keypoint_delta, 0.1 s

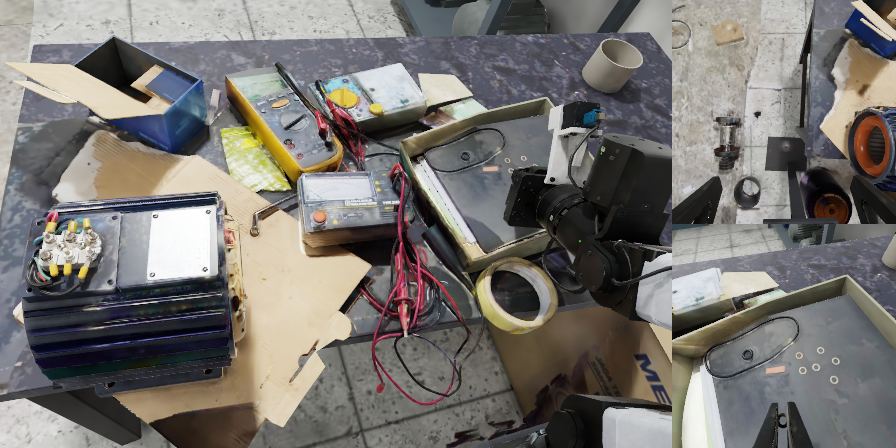R 308 468 380, -3 54 84, 100 5 1, 8. L -386 252 145, -12 89 45, 97 0 25, 95. Camera 555, 11 85 52, 99 -13 0

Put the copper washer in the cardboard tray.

R521507537518508497509507494 L500500500500500500500500500
